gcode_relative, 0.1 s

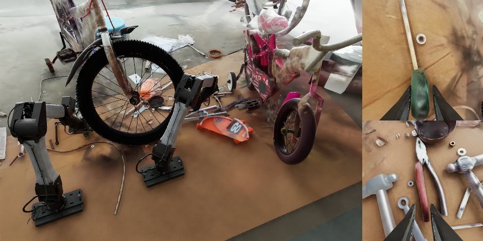R 316 -492 27, 28 52 -81, 79 -61 -12, 30. L 373 63 14, 22 -35 -91, -31 -91 27, 40. Camera -598 -82 989, 64 -26 -73, -37 -93 0

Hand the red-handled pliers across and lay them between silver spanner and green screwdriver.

T1 G91 G1 X-1.2 Y0.4 Z-1.1 A0.1 B0.3 C0.0 S31.1
T2 G91 G1 X0.0 Y0.0 Z0.0 A0.0 B0.0 C0.0 S45.5
